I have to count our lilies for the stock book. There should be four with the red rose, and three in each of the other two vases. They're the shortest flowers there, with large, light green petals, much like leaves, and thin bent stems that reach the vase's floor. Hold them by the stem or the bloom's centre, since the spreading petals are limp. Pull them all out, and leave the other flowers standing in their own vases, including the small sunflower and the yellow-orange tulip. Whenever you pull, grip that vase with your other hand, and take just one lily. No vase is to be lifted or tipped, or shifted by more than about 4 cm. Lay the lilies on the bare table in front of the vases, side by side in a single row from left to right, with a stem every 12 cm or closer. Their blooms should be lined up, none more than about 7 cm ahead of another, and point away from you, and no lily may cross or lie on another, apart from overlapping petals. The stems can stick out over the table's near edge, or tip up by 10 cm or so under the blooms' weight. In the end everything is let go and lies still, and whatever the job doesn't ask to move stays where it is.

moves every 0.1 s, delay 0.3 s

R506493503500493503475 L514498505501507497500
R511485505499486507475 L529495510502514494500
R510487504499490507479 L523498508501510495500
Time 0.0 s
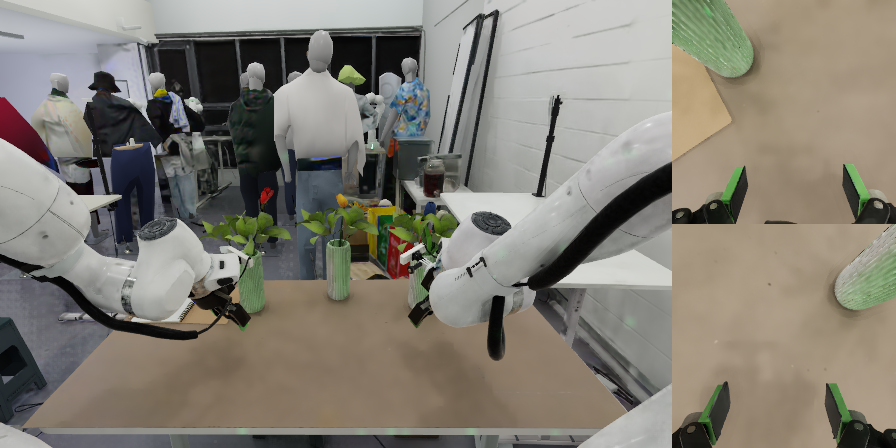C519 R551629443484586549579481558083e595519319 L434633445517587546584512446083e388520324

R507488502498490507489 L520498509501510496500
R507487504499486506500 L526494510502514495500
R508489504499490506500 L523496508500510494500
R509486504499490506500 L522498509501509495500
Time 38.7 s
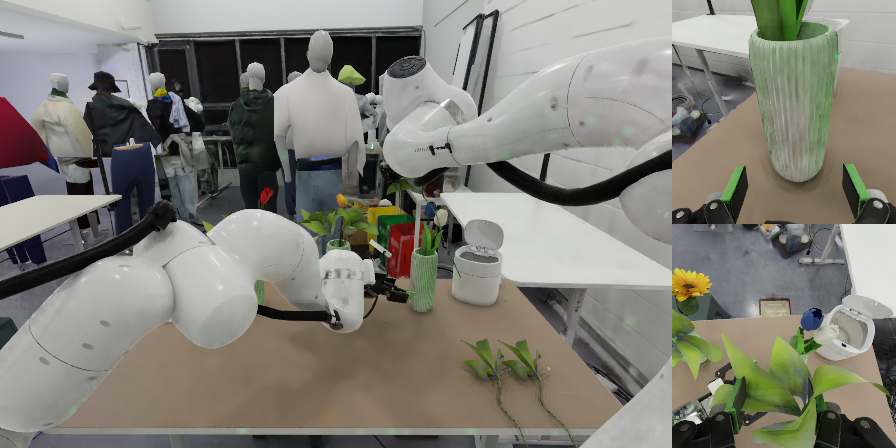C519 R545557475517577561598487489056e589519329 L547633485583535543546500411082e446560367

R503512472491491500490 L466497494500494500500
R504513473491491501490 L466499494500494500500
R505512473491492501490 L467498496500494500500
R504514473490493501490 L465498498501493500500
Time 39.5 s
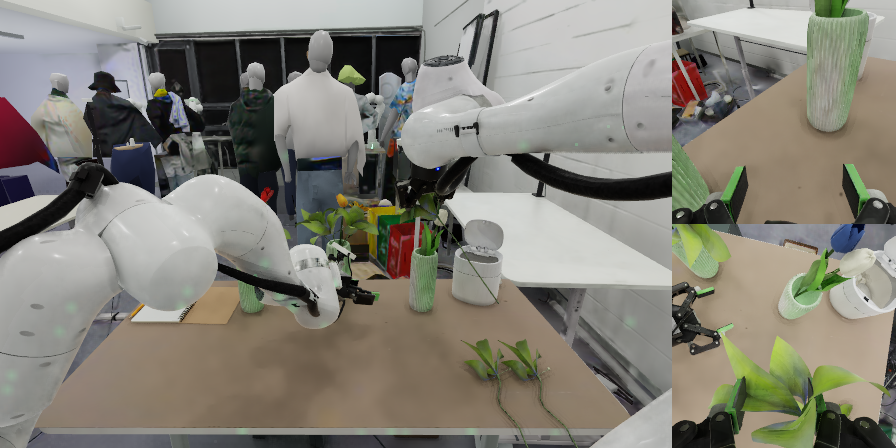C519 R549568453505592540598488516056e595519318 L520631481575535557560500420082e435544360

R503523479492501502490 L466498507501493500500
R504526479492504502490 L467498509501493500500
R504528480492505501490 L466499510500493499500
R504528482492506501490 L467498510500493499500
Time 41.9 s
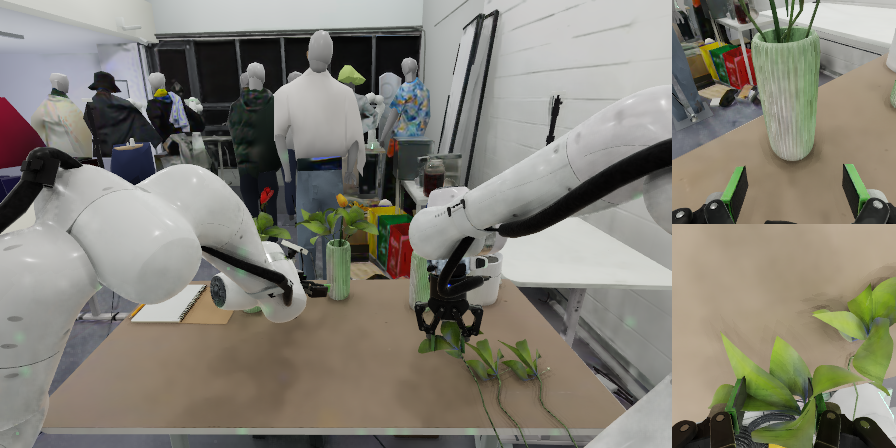C519 R558635415502598478596492473056e592519327 L485630489558535574579500438082e432538354

R498513500
R498511502
R498508502
R499505500
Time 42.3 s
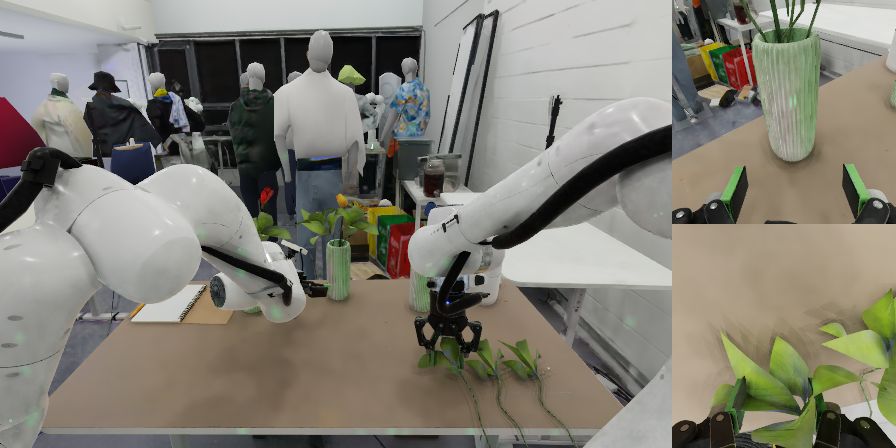C519 R558644415501597476595491470056e591519332 L485630489558535574579500438082e432538354

R499505500
R499506500 Le506502496
R498508501 Le506502496
R498507501
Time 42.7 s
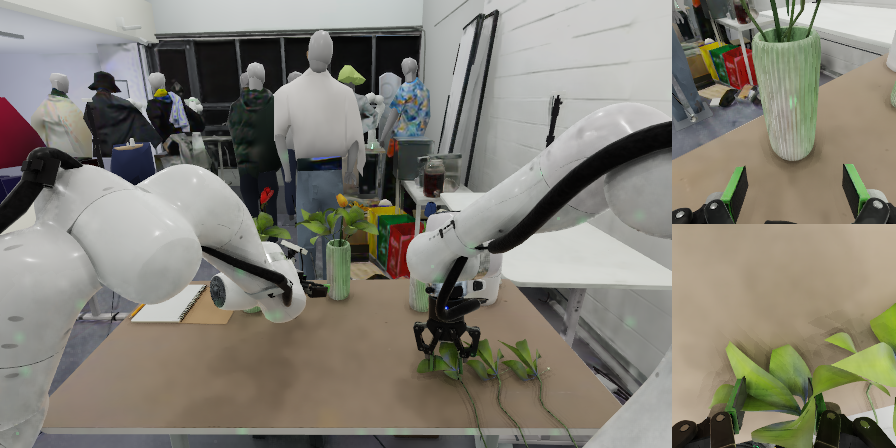C519 R558647415502597476595491470056e590519334 L485630489558535574579500438082e432538354

R498504501500500501519
R499502500500500501519 L498498501
R499500500500501501519
R499500501500501501512
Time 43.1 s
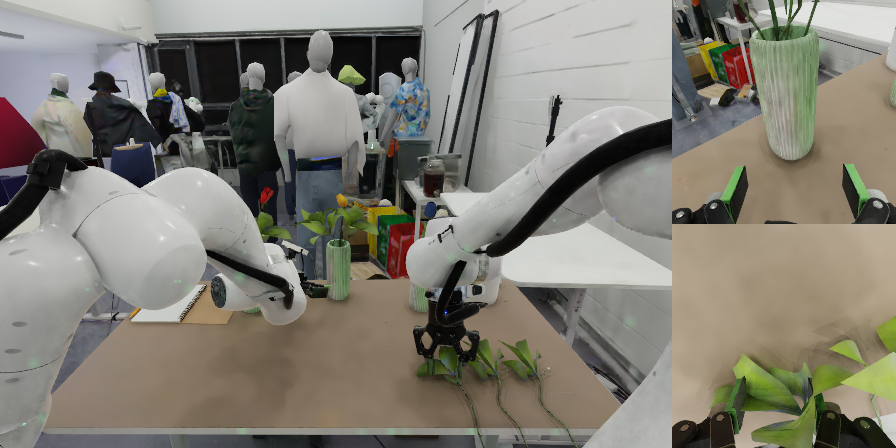C519 R558649415502597476595491470056e589520336 L485630489558535574579500438082e434539353

hold
hold
hold
hold
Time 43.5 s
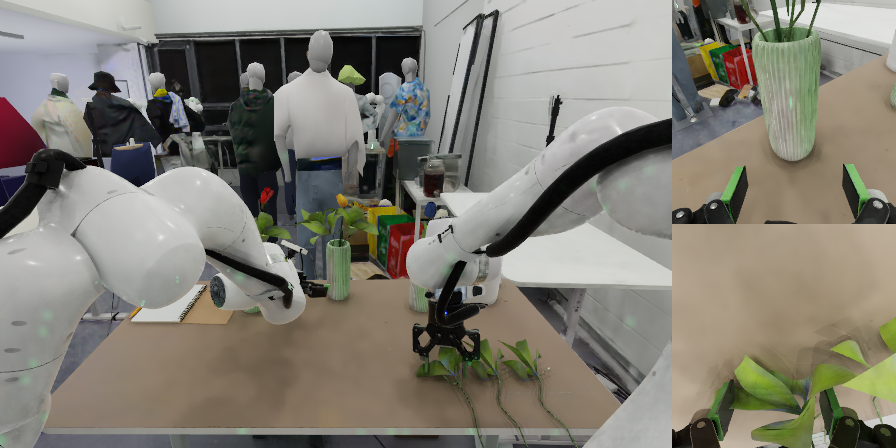C519 R557649415501597476595492470075e589520336 L485630489558535574579500438082e434539353

hold
R500486502 L507505510
R500471504 L515509519
R500463504500499500500 L519513525
R500466507503496500500 L519514526
R499470511505493501500 L518511527
R499480506503496501500 L512508518
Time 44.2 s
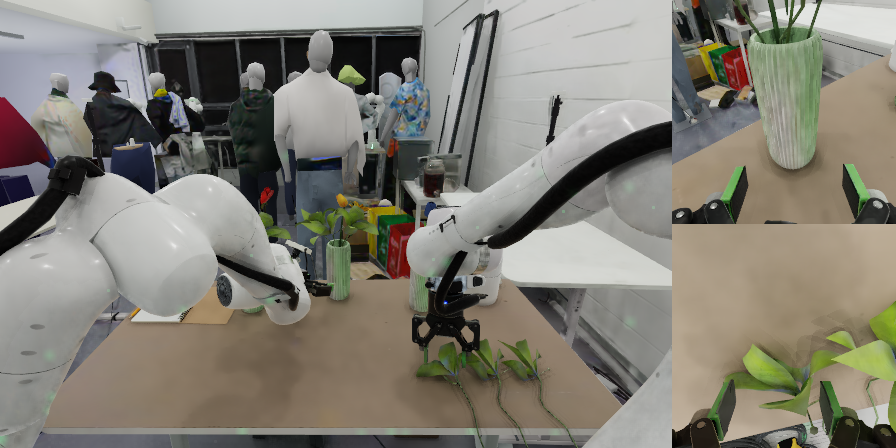C519 R557642417500597476595493470075e590519333 L489632494558534574578501438082e437543355

R499482508504494501500 L512509516
R497481515507490502500 L514507518
R495476520511488503500 L515509522
R496478518511487503500 L513512520
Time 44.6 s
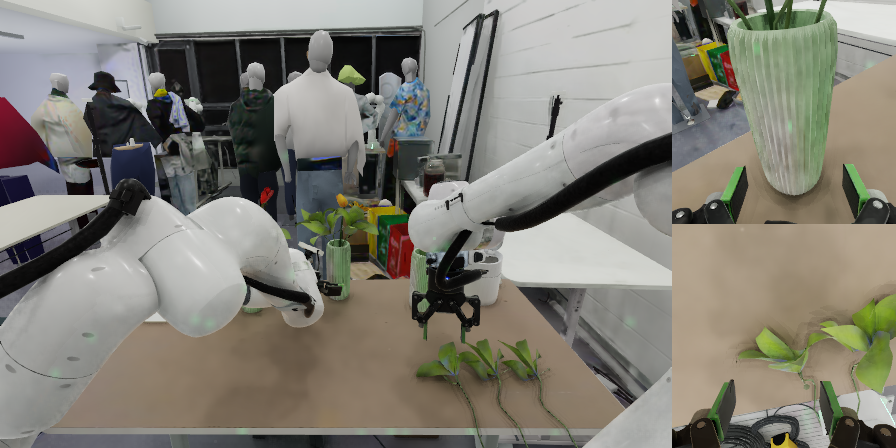C519 R556631421500598482597496477075e592519327 L495636502558535574578501438082e444553362

R496484520512486503500 L510507514
R496484521511486503500 L508504512
R495482520511487504500 L504504507500499500460
R495481520511487504500 L502503504500499500460
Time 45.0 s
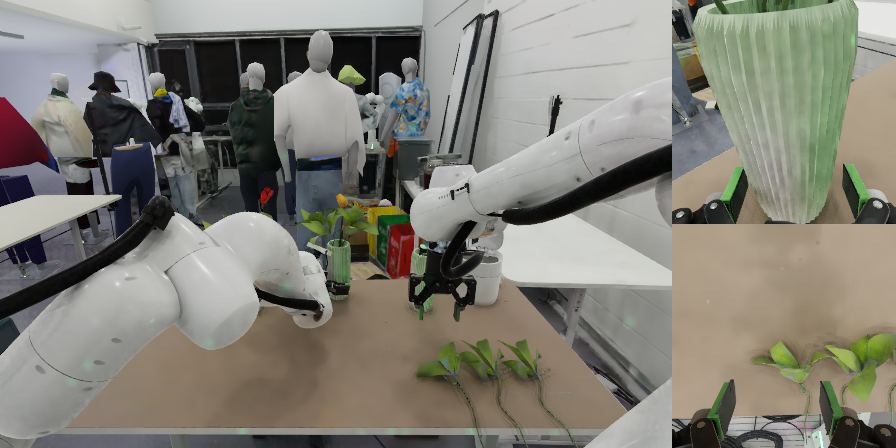C519 R554622429497600497600503495075e594518323 L501639509558534574578501438082e446561366

R494482520512486504500 L501501501499500499460
R494483520512486504500 L501501501500500499460
R494482519511486504500 L501501501500500500460
R494482519511486504500 L501501501500500500460
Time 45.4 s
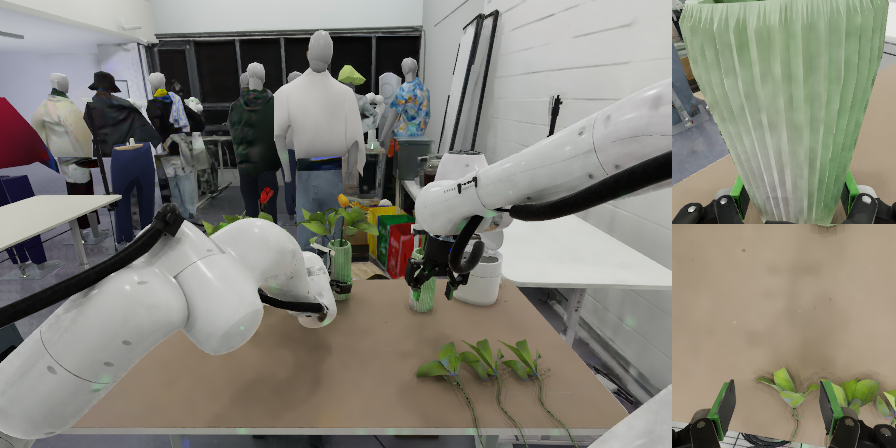C519 R552614439491599513598507517075e595518321 L502640512557535574579501439072e447564368

R493482520511486504500
R494482520511486504500
R494483520511486505500
R493483521511486505500
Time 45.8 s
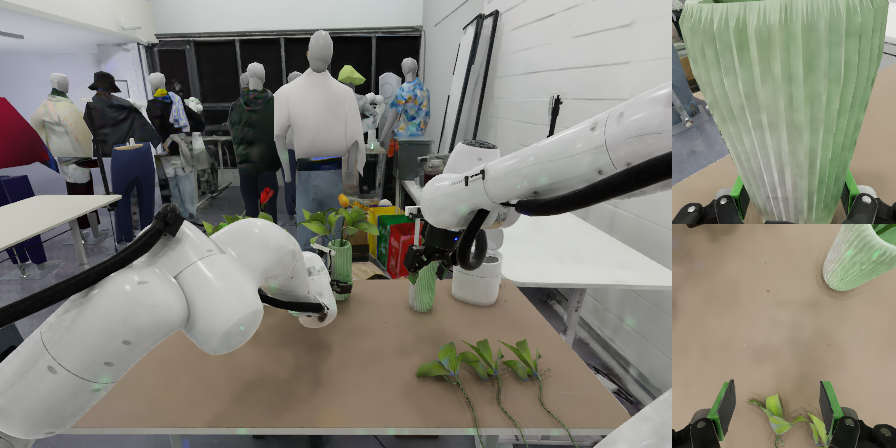C519 R550606448481595527592507539075e597519320 L502640512557535574579500439072e447564368

R493486521511486504500
R492486521511486504500
R492486521511486505500
R493487521511486505500
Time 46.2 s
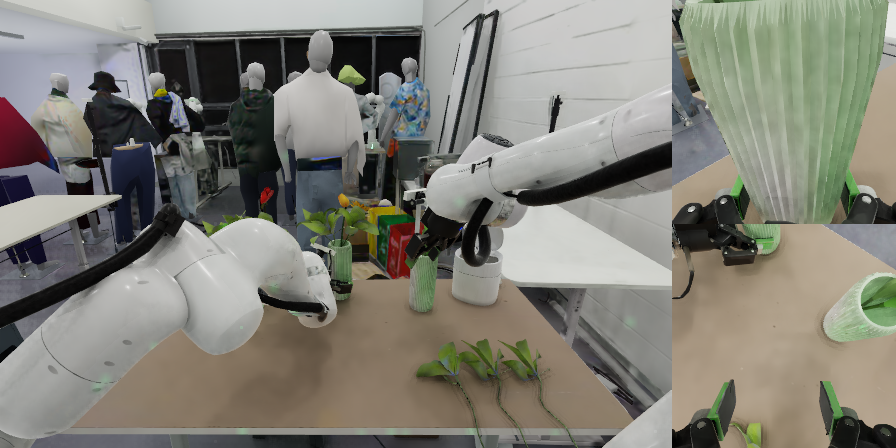C519 R548599457469588537581503559075e599519321 L503640512558534574579500439072e447564368

R493487522511485504500
R492487522511485504500
R492486522511486505500
R492487521511486505500
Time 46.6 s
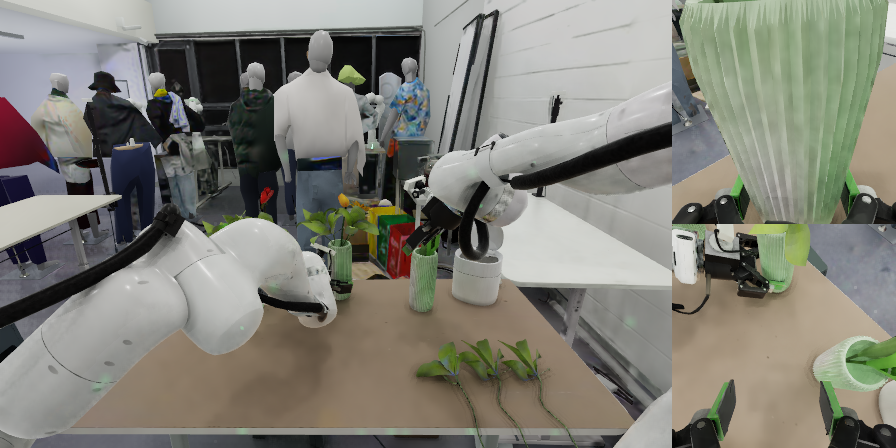C519 R545593466456579544567496574075e600519326 L503640512558534574579500439072e447564368

R493487521511485505500
R492487521511485505500
R493486522511486505500
R492486521511486504500
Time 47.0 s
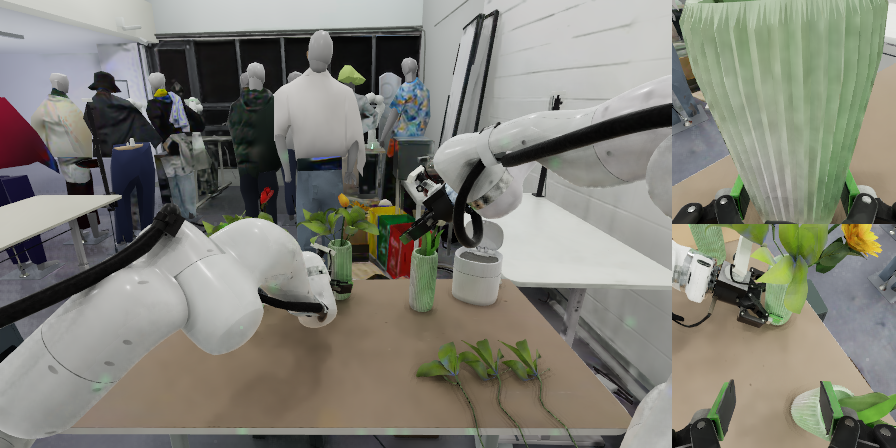C519 R543587475443568545550485585075e598519333 L503640512558534574579500439072e447564368

R491487521511485504500
R490488521511485505500
R487492521511486505500
R486496518510487504500
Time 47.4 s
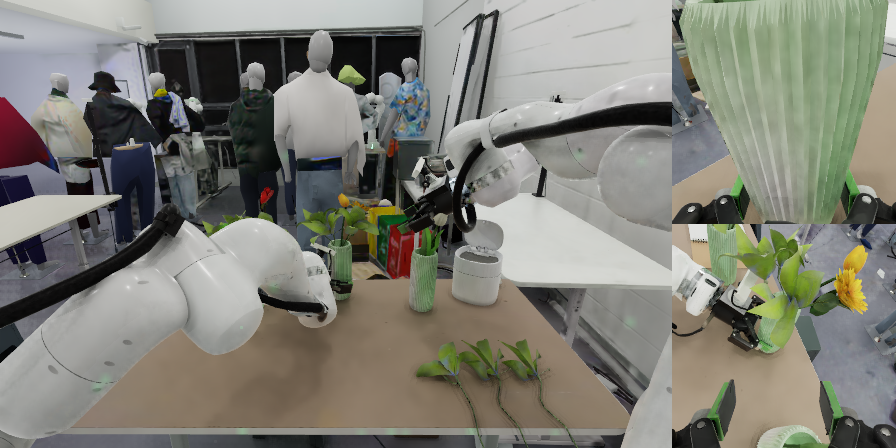C519 R540581484430557542532473591075e593521341 L503640512558534574579500439072e447564368

R489498511507492503500
R491500506504495502500
R490501502504495502500
R489503503503495501500
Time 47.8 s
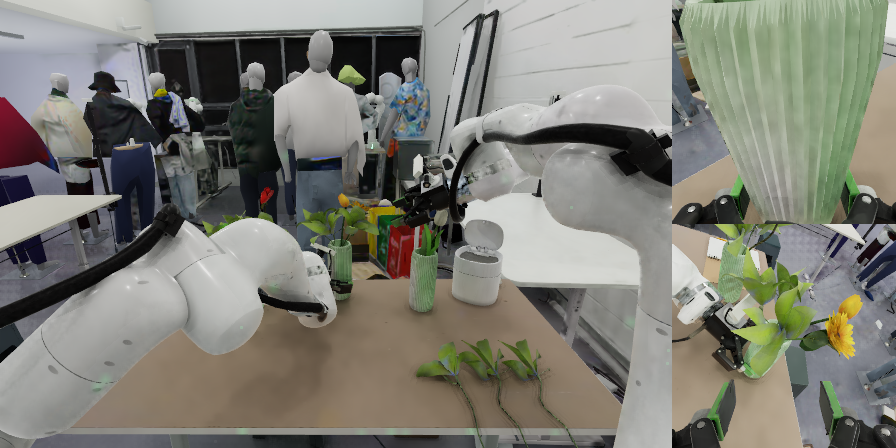C519 R535579492419547536516460590075e586524351 L503640512558534574579500439072e447564368

R492504505502496501500
R492500503502497501500
R493500502502497502500
R493502502502497501500
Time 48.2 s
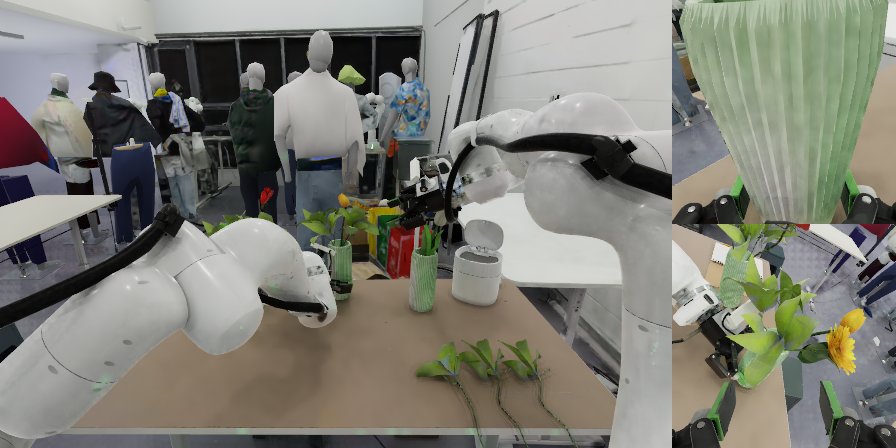C519 R531580493416544533511455589075e583526355 L503640512558534574579500439072e447564368

R493502502502497501500
R495500502
R498500500
hold
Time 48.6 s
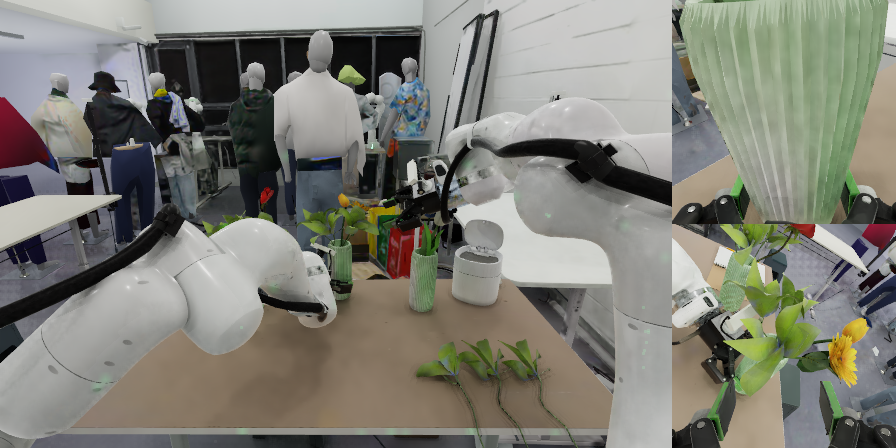C519 R529581494414542530508452588075e582527358 L503640512558534574579500439072e447564368

hold
R498499499
hold
hold
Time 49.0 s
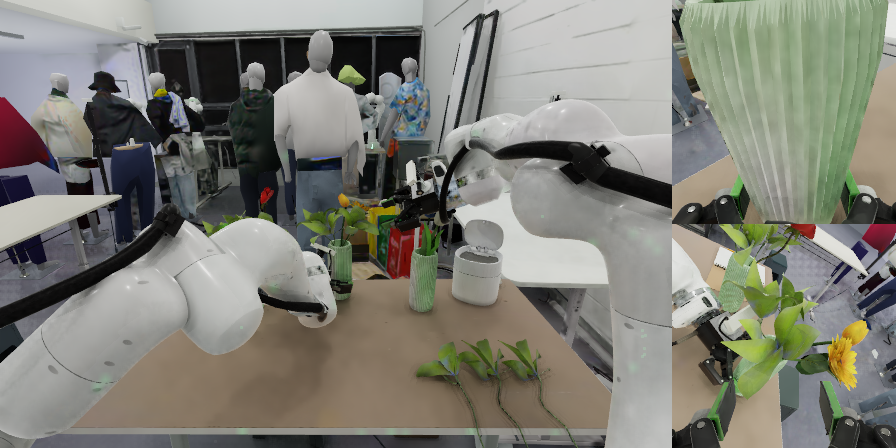C519 R528581495414541530508452587075e581528358 L503640512558534574579500439072e447564368

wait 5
R488508503502499503500
R475515505503499507500
R469520509502500505500
R472515510
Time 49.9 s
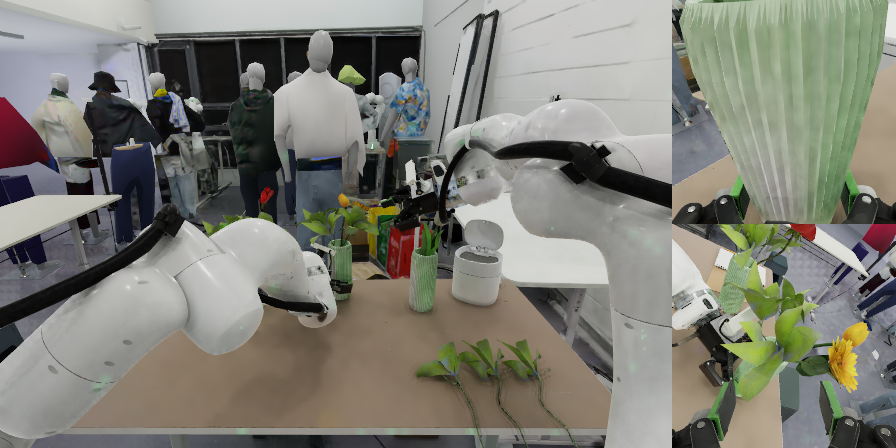C519 R527581495413540530508452587075e581528359 L503640512558534574579500439072e447564368

R477505510
R480507508
R489507506500500500460
R496501503500500500460
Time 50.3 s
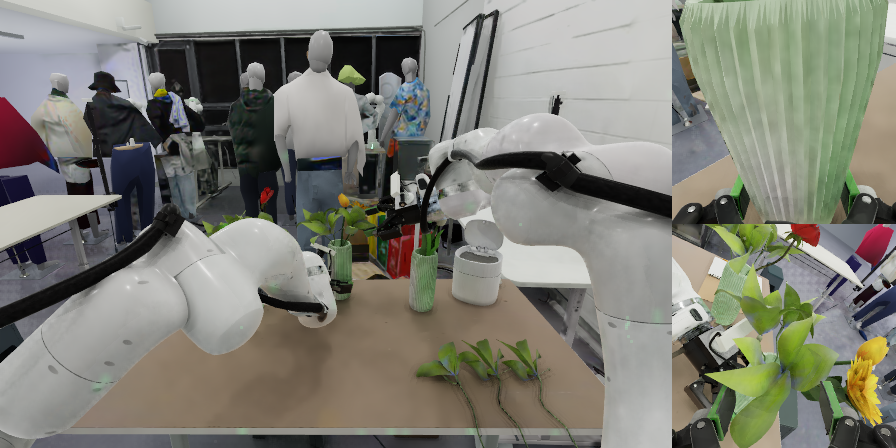C519 R515587498411535530510450586075e576531363 L503640512558534574579500439072e447564368

R501498501500501500460
R500500500500500500460
R499502500500500500460
R498502500500500500460
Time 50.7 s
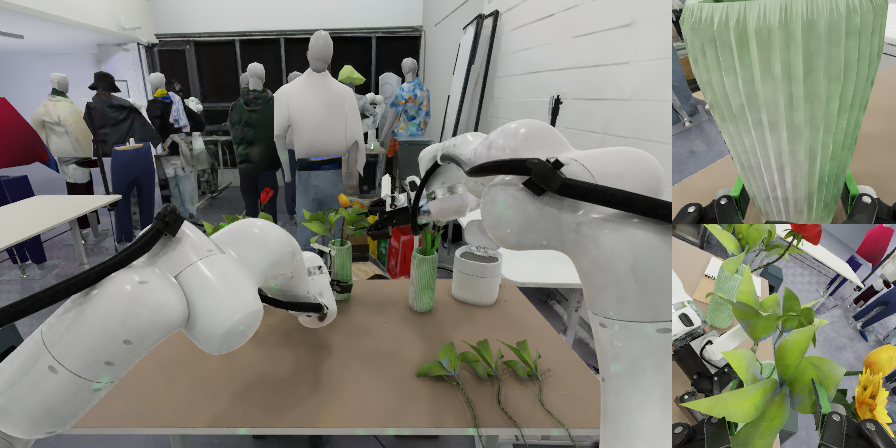C519 R511589500411535530510450586056e574533365 L503640512558534574579500439072e447564368

R498487499500500500460
R498472497500500500460
R500455494
R503452491
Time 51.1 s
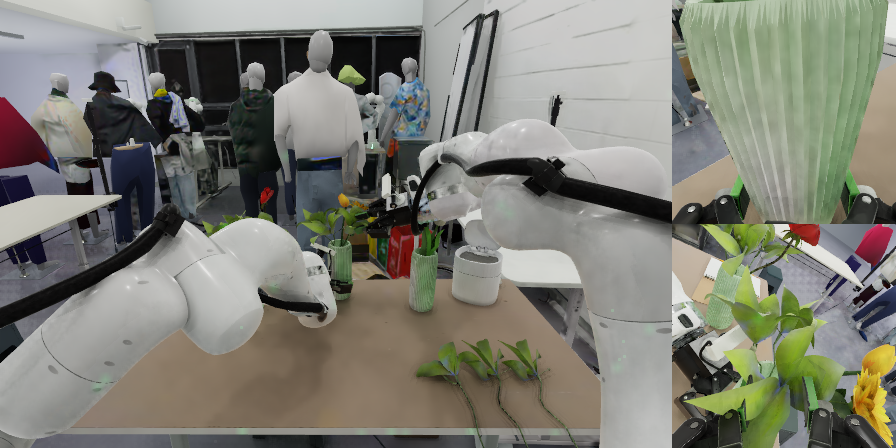C519 R511588500411534530510451586046e574533365 L503640512558534574579500439072e447564368

R504451489
R505450488
R505449488
R505449489
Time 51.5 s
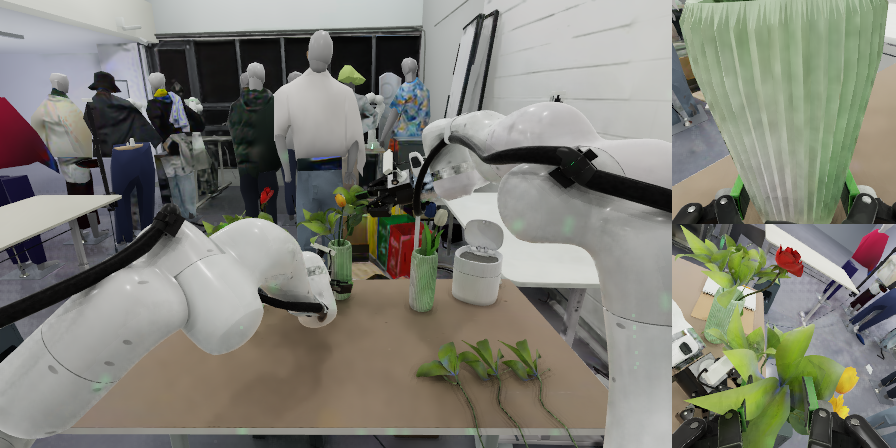C519 R511570497411534530510450586046e578529360 L503640512558534574579500439072e447564368

R504450489
R505449489
R503471494
R501493499
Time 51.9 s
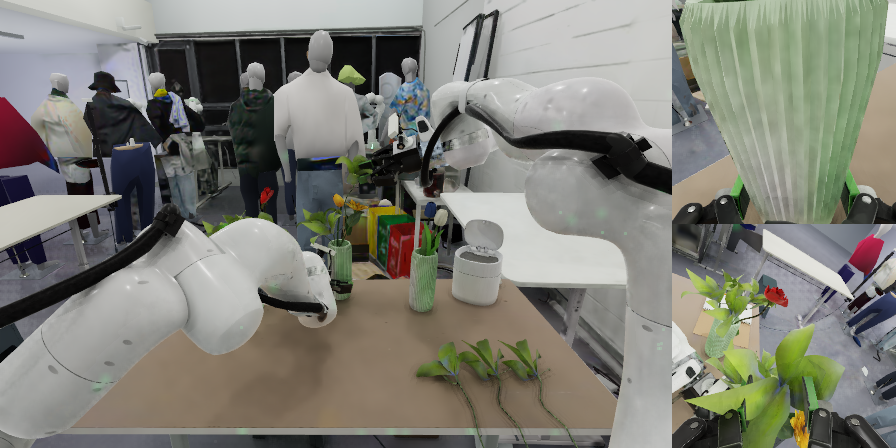C519 R513548492411534530511450586046e583525353 L503640512558534574579500439072e447564368

R500507502
hold
R501497500
hold
